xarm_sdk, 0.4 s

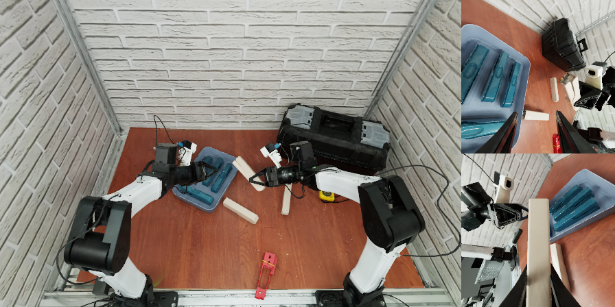R 352 -34 154, 9 92 -37, 52 -36 -77, 25. L 384 125 154, 46 -73 -50, -25 -65 72, 56. Camera -137 61 877, 64 -2 -77, -1 -100 1
right.set_servo_cartesian([352.2, -33.9, 153.7, -115.6, -31.1, 8.3])
right.set_gripper_position(227)
left.set_servo_cartesian([383.7, 125.2, 154.5, 125.0, -28.7, 13.4])
left.set_gripper_position(515)

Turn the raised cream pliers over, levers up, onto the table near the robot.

right.set_servo_cartesian([335.2, -18.3, 199.7, -93.7, -14.7, -11.6])
right.set_gripper_position(0)
left.set_servo_cartesian([337.9, 88.9, 204.9, 93.7, -10.4, 30.7])
left.set_gripper_position(518)
